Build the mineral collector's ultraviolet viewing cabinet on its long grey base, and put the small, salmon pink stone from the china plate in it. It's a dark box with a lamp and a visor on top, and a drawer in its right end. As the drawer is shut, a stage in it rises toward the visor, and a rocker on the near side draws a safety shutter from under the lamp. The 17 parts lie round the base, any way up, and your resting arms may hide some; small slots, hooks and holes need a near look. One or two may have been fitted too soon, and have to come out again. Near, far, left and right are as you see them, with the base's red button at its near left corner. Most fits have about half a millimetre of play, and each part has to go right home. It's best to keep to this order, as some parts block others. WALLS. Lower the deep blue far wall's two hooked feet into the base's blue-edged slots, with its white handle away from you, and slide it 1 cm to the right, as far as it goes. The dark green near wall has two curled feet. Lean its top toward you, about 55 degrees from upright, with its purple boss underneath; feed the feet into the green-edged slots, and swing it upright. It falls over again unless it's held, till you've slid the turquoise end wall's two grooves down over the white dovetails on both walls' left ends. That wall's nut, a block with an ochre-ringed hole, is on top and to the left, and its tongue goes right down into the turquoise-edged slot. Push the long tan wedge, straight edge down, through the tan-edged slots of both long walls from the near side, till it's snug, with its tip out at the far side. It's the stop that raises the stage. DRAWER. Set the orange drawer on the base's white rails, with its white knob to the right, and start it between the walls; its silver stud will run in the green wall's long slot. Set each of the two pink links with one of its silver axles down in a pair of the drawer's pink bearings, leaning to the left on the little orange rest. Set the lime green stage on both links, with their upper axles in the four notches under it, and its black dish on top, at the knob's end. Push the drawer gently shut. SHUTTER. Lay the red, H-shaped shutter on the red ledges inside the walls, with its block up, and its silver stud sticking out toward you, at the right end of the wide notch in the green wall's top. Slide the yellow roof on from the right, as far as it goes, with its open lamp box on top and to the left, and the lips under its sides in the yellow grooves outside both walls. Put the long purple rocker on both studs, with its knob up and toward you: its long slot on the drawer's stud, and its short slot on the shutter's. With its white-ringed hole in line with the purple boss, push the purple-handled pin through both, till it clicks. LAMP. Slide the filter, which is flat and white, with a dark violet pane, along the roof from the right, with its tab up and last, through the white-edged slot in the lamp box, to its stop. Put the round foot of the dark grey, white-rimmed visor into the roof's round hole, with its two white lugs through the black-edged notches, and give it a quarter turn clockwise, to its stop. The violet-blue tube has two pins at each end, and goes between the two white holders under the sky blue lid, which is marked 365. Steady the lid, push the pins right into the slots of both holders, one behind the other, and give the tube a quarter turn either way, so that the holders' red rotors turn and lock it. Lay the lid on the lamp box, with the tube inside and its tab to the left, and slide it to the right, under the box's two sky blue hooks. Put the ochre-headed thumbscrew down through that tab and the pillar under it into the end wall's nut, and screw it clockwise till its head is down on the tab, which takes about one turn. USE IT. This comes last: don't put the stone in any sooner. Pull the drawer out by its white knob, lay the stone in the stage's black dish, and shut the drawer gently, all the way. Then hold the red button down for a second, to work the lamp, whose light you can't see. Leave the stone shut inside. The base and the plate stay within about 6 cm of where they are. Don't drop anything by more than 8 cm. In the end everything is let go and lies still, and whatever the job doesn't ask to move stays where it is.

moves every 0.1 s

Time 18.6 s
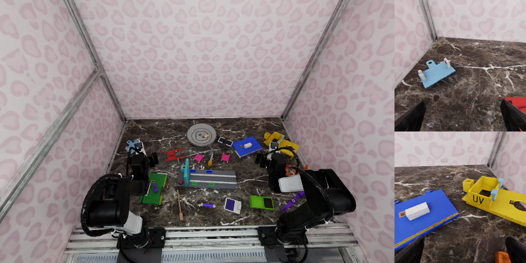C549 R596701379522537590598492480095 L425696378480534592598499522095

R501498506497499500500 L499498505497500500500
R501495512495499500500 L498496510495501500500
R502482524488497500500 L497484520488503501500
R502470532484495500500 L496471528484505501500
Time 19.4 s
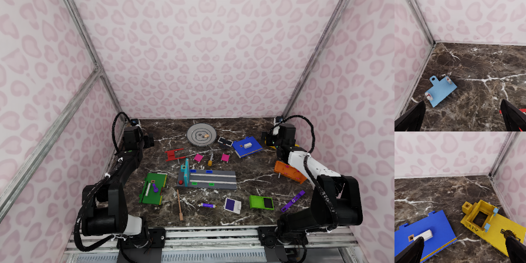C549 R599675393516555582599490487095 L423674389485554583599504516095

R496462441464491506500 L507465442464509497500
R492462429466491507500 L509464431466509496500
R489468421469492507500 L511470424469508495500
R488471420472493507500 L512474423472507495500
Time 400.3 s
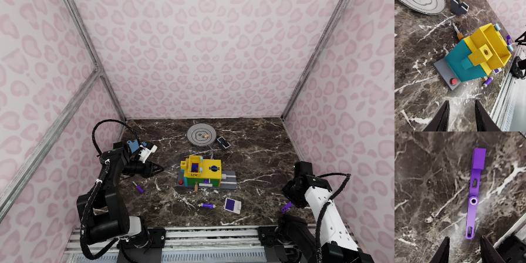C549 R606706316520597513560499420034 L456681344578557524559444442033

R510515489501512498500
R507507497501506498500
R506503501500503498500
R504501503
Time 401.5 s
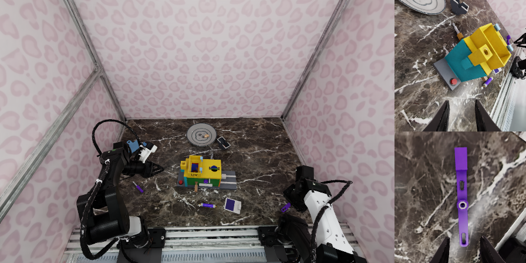C549 R609709314524596513553498415034 L456681344578557524559444442033

hold
hold
R504504512505498499500
R507508522510496498500
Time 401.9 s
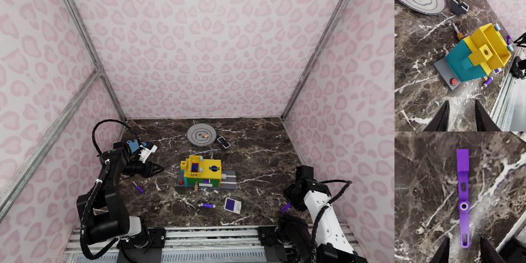C549 R609709315524596515554499416034 L456681344578557524559444442033

R507509522509496498500
R505513513505497500500
R503515506502498501500
R501518500500499502500
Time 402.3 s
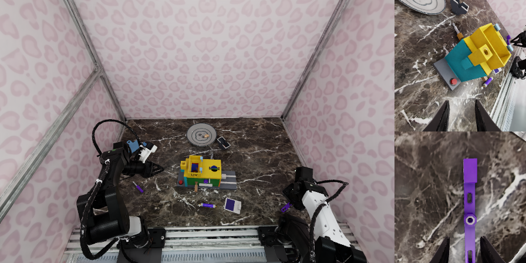C549 R611713318526595518554501416034 L456681344578557524559444442033

R499515499
R499512501500499502500
R499510502
R500510501
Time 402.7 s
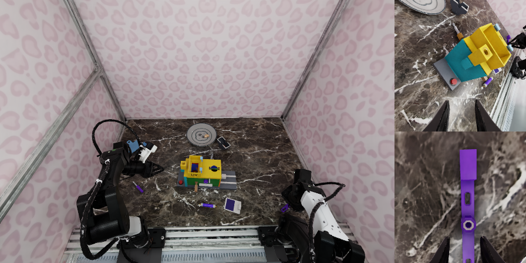C549 R611717317525595516554500416034 L456681344578557524559444442033

R499507501
R499506500500499503500
R497506499499499503500
R497508496498499504500
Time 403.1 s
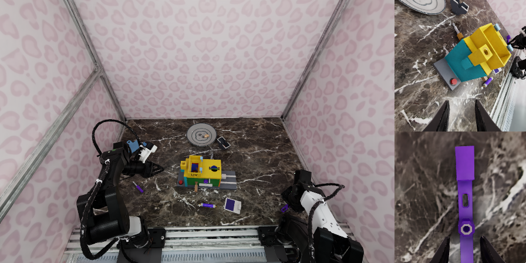C549 R612719317525596515553499415034 L456681344578557524559444442033

R496508496498499503500
R496505498499499503500
R497503500
R497502500
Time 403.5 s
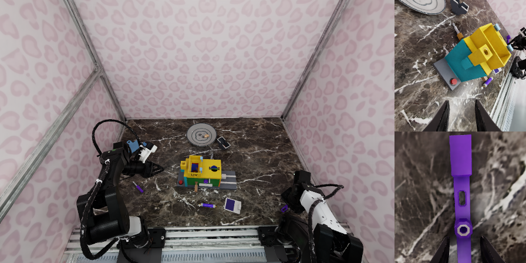C549 R612721316524596513553498415034 L456681344578557524559444442033

R497502500
R497502500
R497502500
R497502499
R498502499
